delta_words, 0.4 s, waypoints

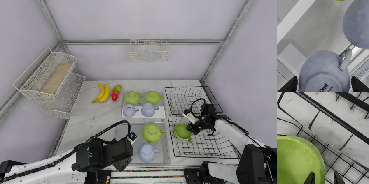R 343 744 319, -23 94 26, 83 4 56, 29. L -71 624 141, 24 92 30, 70 6 -72, 77. Camera 796, 1 76 64, 100 -1 0

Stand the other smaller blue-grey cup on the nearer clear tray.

R left 2 down 4 near 2 tipnear 1 open 1 L close 40
